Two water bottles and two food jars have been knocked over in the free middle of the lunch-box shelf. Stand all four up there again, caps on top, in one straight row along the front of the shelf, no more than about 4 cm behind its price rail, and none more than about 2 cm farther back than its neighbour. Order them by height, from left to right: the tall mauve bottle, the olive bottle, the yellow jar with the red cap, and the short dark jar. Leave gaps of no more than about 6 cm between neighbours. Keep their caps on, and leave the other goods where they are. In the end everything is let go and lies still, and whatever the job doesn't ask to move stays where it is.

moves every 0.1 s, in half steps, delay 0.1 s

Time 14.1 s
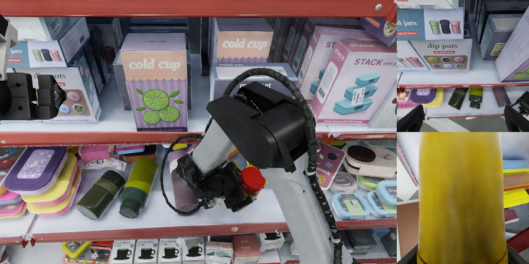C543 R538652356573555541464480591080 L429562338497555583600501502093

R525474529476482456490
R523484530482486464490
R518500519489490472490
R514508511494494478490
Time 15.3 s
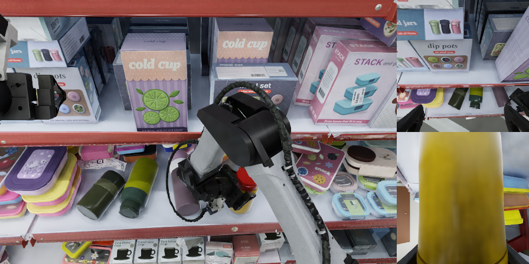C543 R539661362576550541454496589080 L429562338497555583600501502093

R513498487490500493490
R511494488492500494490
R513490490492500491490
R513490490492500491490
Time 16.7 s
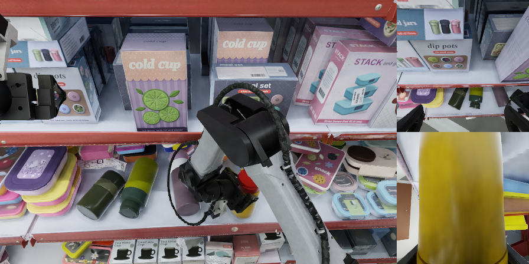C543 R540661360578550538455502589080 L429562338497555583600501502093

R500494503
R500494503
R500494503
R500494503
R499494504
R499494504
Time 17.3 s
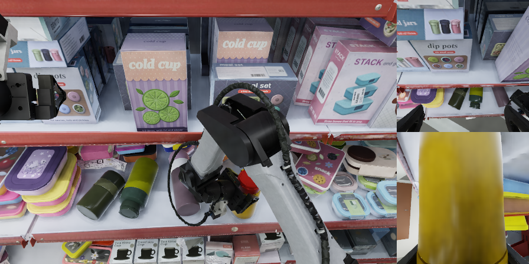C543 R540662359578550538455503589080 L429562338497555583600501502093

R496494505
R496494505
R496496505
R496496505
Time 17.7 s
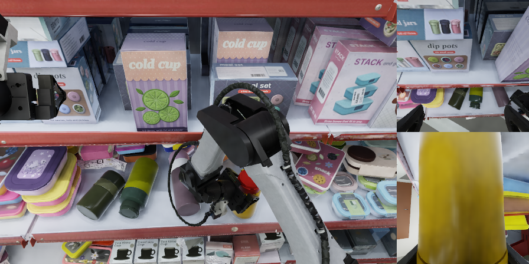C543 R541661359578549538455502589080 L429562338497555583600501502093

R496496505
R496496505
R498498503
R498498503
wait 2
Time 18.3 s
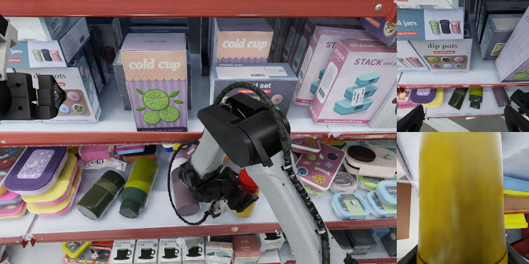C543 R540661360578550539455501589080 L429562338497555583600501502093

hold
R500500500500500500515
R500500500500500500515
R500500500500500500513
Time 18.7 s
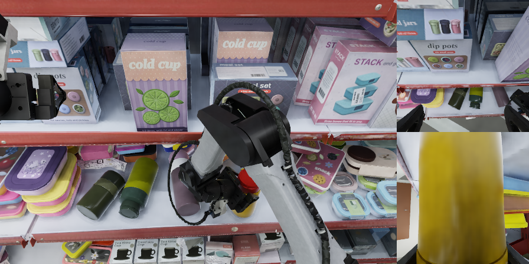C543 R540660360578549540454501589087 L429562338497555583600501502093

R499510494
R499516492493502502500
R500516490493502502500
R489504479493504502500
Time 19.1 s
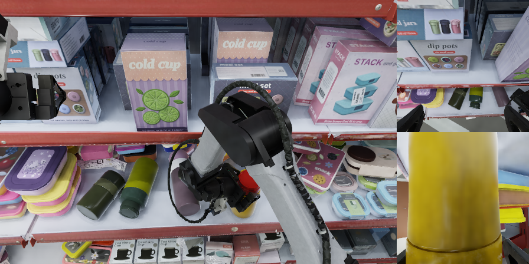C543 R540659361578547541454499589093 L429562338497555583600501502093

R477492465493506502500
R466480459493506502500
R454472455494504501500
R448466456496504502500
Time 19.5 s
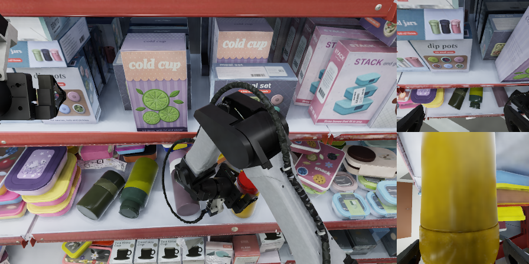C543 R537657358578548539455500590093 L429562338497555583600501502093

R449462458499508504500
R448464460507514513500
R446466462514520521500
R450474467521524529500
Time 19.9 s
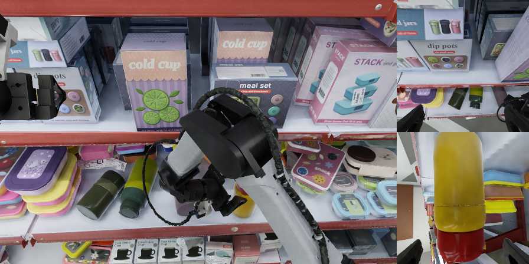C543 R528653354577550539457496590093 L429562338497555583600501502093

R451482472526528535500
R454494478528530539500
R455500483530530540500
R451506488531532541500
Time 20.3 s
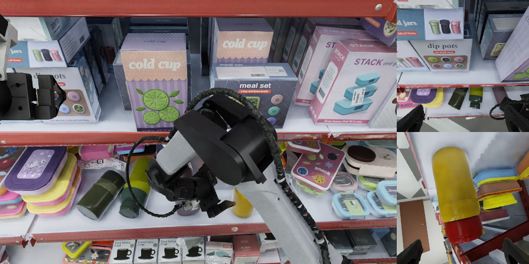C543 R521650351574556538470478593093 L429562338497555583600501502093

R448508493533532543500
R445510496533532545500
R445510496533532545500
R445510496533532545500
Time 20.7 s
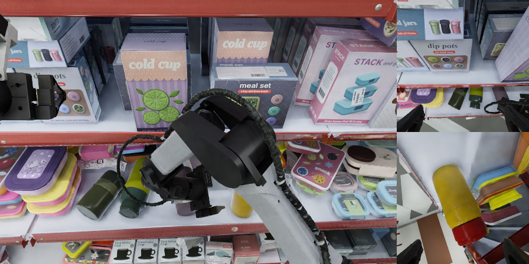C543 R516651350569563536488461591093 L429562338497555583600501502093

R441508498535532547500
R439508501535534547500
R438508503536534548500
R436508504535534549500
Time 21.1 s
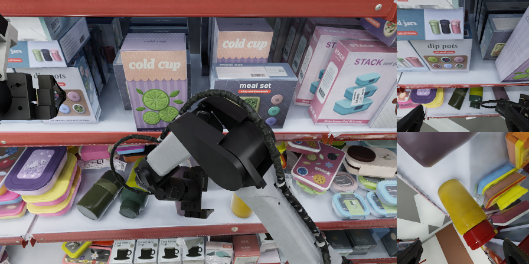C543 R510653350563568537509447584093 L429562338497555583600501502093

R438508503534534548500
R435506503534534548500
R435506503535534549500
R432506503535534549500
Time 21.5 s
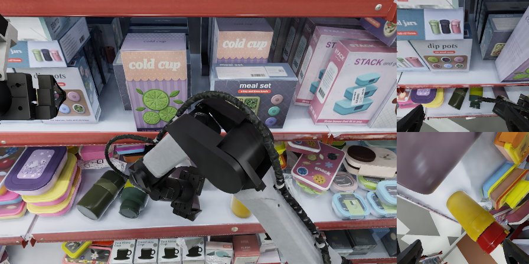C543 R505655350556573538531438572093 L429562338497555583600501502093

R431506505535534549500
R434506505534534548500
R435508506534534548500
R435514506534534548500
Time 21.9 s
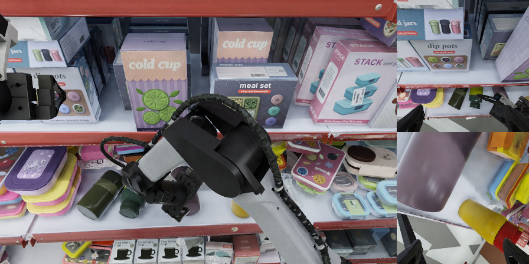C543 R499656350549576542552436556093 L429562338497555583600501502093

R437520507535534547500
R437524510533532545500
R440528512532532544500
R445532519528528539500
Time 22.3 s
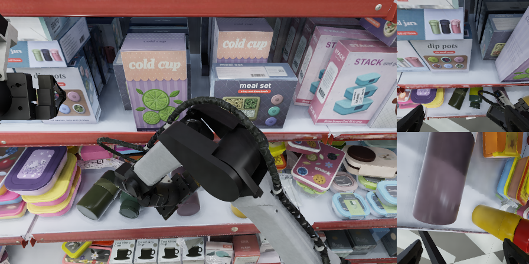C543 R492657351541578547571440537093 L429562338497555583600501502093

R451536525525524537500
R461538531520516530500
R471536535515512524500
R477530530512508517500
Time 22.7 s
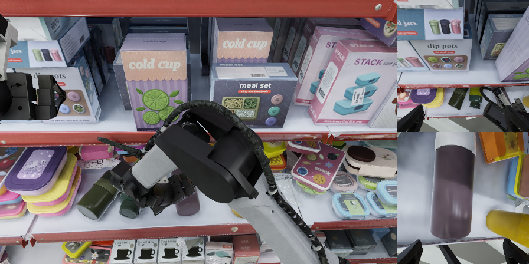C543 R487659354535578551582448523093 L429562338497555583600501502093

R481528531507504513500
R487528530504500511500
R488526526502498507500
R487528523501498506500
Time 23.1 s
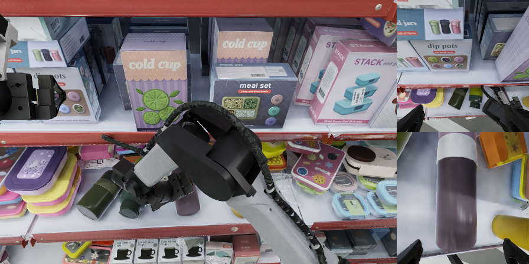C543 R486661357532578553585452519093 L429562338497555583600501502093

R486528522501498506500
R487528517501498506500
R490528520501498506500
R491526518501498506500
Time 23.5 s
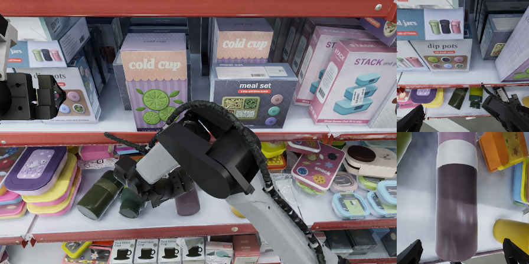C543 R485661360532578554586452519093 L429562338497555583600501502093

R489526517501500506500
R491524516501500506500
R489522512501500506500
R491522506
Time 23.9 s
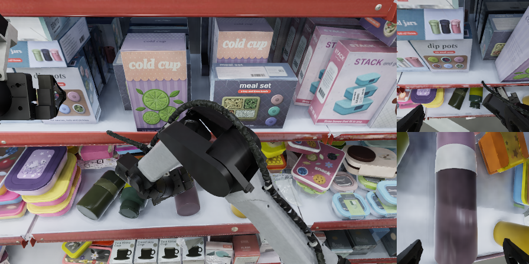C543 R485662362531578554586453518093 L429562338497555583600501502093

R489522504
R489522504
R489522504
R492520504
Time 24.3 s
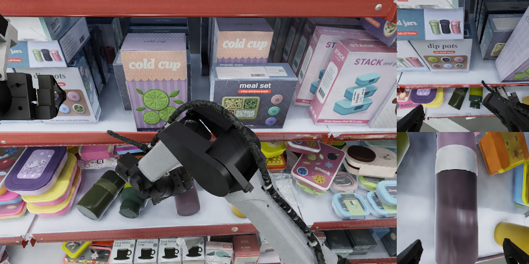C543 R485662363531578554586453518093 L429562338497555583600501502093

R494514501
R496504502
R498498503
hold
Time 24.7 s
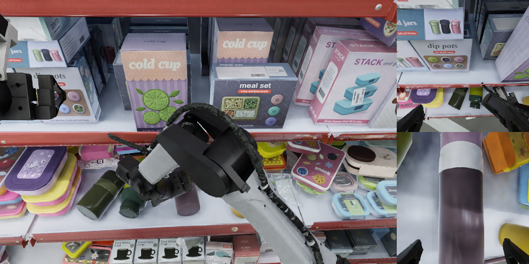C543 R484665363530579554587454519093 L429562338497555583600501502093

hold
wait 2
R502512514
R505528529500498503500
R509540537
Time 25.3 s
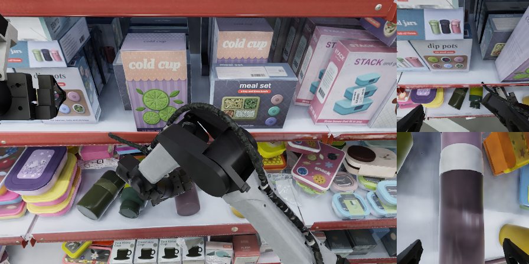C543 R484665364529579555587455519093 L429562338497555583600501502093

R518548536498498503500
R513546533
R505538529
R495524519
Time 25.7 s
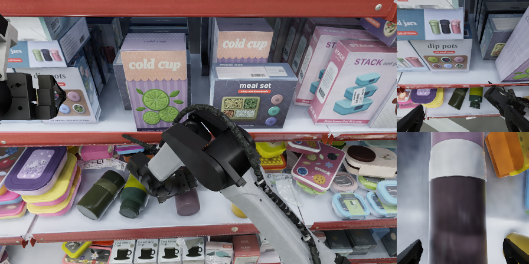C543 R488672370529579553587455519093 L429562338497555583600501502093

R495520516500498503500
R497520513
R500520513
R506520509499500502500
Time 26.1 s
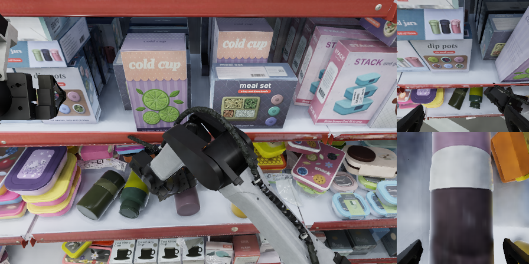C543 R487674373528580554588456519093 L429562338497555583600501502093

R506520509
R503518510
R501518508
R502518507
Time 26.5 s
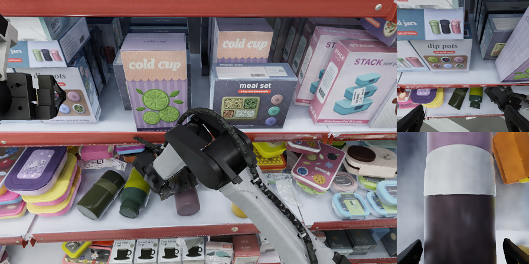C543 R488677375528580553588457519093 L429562338497555583600501502093

R502516504499500502500
R502514504
R502510501
R500508500
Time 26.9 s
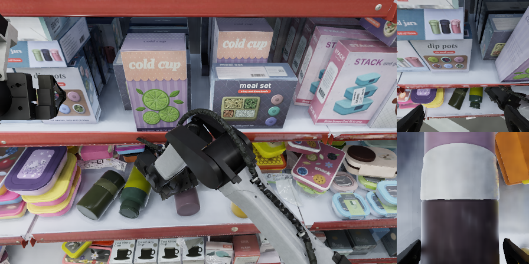C543 R489678376527580553588457519093 L429562338497555583600501502093

R498508499
R500508497
R500508497
R502508497
R501506498
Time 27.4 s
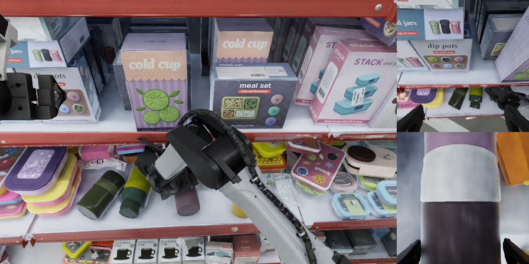C543 R489678376527580553589458519093 L429562338497555583600501502093

hold
hold
hold
hold
R500500500500500500468
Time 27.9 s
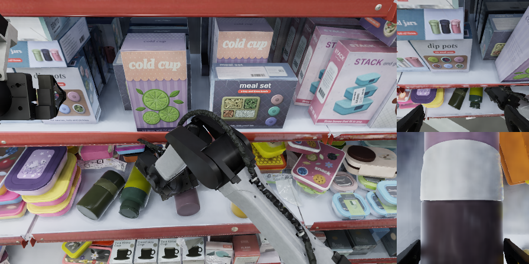C543 R489679376527580553589458519093 L429562338497555583600501502093

R500500500500500500468
R500500500500500500481
R500500500500500500481
R500500500500500500481
R496460499509504504490
R488422499517508508490
R492396481520508507490
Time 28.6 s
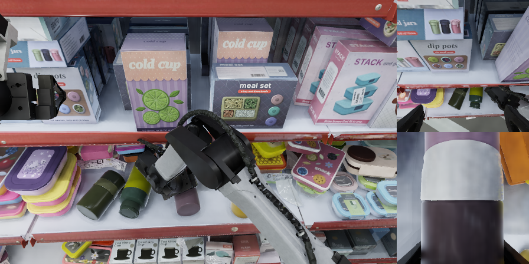C543 R489679375527580553589458519081 L429562338497555583600501502093

R492370474522510507490
R473352467528498506490
R459344468532488507490
R459358468531476506490
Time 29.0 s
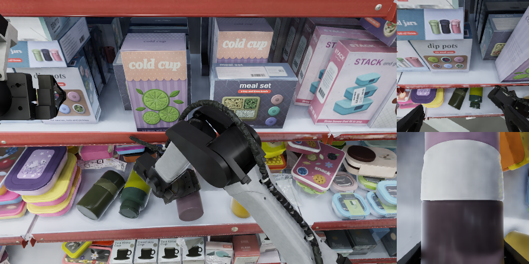C543 R491670367527580553588457519081 L429562338497555583600501502093

R462372471528468506490
R467394480525460504490
R466408489524454505490
R464420501522448507490
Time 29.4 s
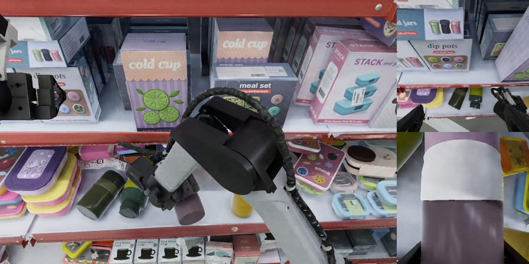C543 R489659358518578561584456532081 L429562338497555583600501502093

R461426508521446509490
R459426517520444510490
R459424524522442511490
R459422527522442514490
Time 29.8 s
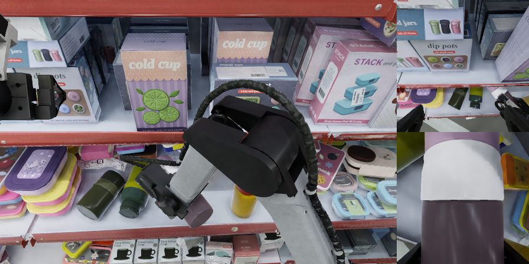C543 R489657353504578563571453553081 L429562338497555583600501502093

R463424529523442515490
R462424526523440515490
R459424524526440515490
R460424522528438516490
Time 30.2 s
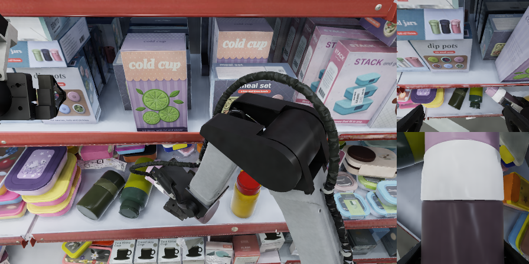C543 R491657353488578561553453570081 L429562338497555583600501502093

R460424522528438516490
R463426522529438517490
R463426522529436517490
R468444516526436515490
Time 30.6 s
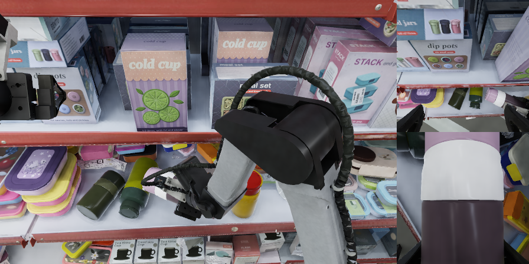C543 R493657352472578556532452582081 L429562338497555583600501502093

R473462512525436514490
R478470516523440513490
R478482519523444513490
R482500527520454510490
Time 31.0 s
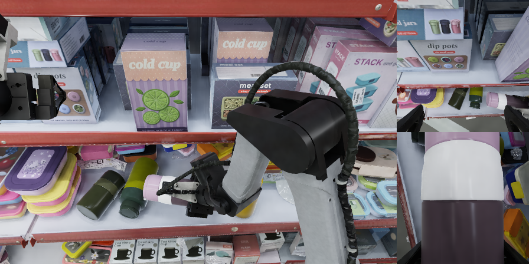C543 R495658353459576550510450586081 L429562338497555583600501502093

R483510535518460509490
R483512545513470510490
R483508555512478511490
R482500559512484511490
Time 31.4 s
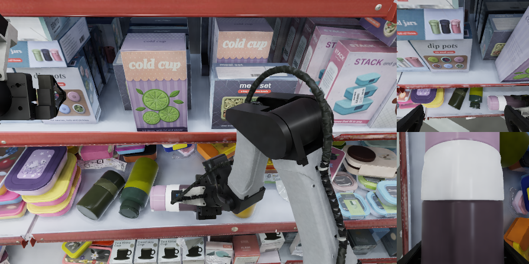C543 R498667355454578542497451587081 L429562338497555583600501502093

R485500556510488513490
R480500543512490514490
R475502533513492515490
R472500524512492514490
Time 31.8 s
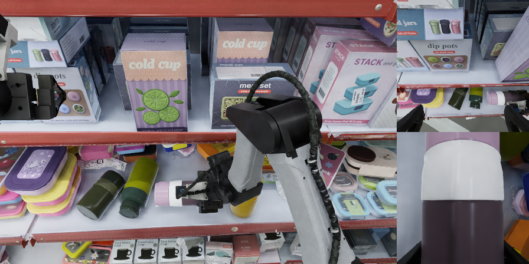C543 R500672362453578542495450587081 L429562338497555583600501502093

R470496523513494515490
R473486519512494514490
R475482516510494513490
R477480513509494512490
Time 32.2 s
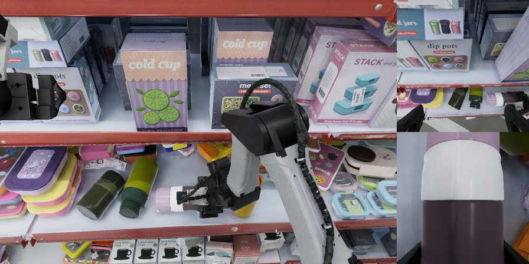C543 R500678361454579541494451587081 L429562338497555583600501502093

R479482511507494510490
R481486508506496509490
R484490505504496508490
R489494502504496505490
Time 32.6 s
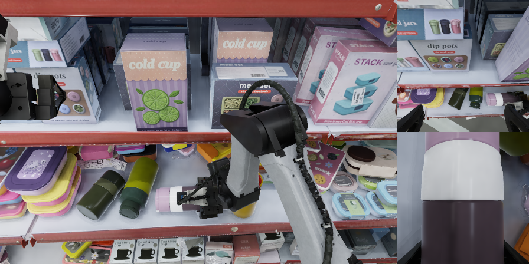C543 R500679361453578541494451587081 L429562338497555583600501502093

R490494500502496504490
R491494498
R491494498
R490494500
R491494498
R490494500
R491494498
R493494500
R494494501
R494494501
R494494501
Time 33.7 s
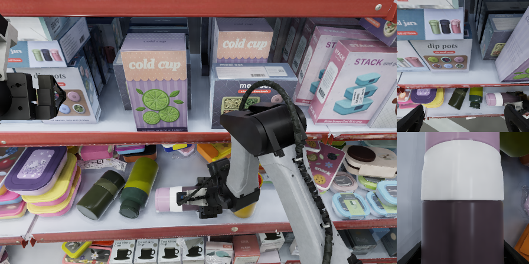C543 R500679361452578541494451587081 L429562338497555583600501502093

R494494501
R496494502
R498494503
R498494503
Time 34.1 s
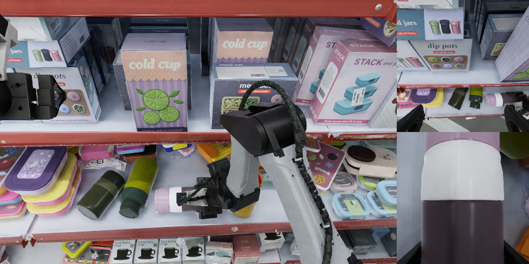C543 R499679361451578540494451587081 L429562338497555583600501502093

R498496503
R498496503
R499496504
R499496504
R499496504
R498496503
R499496502
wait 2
